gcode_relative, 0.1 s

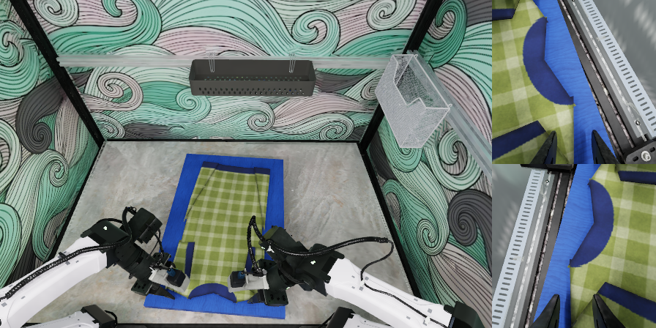R 87 -72 132, -11 60 -79, 99 16 -2, 33. L 97 122 130, -26 -58 -77, -93 37 4, 33. Camera -117 -55 885, 64 0 -77, 0 -100 1

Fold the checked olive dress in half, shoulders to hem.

T1 G91 G1 X0.3 Y0.1 Z-1.6 A0.0 B0.0 C0.0 S33.9
T2 G91 G1 X0.0 Y0.1 Z-2.7 A0.0 B0.0 C0.0 S34.5
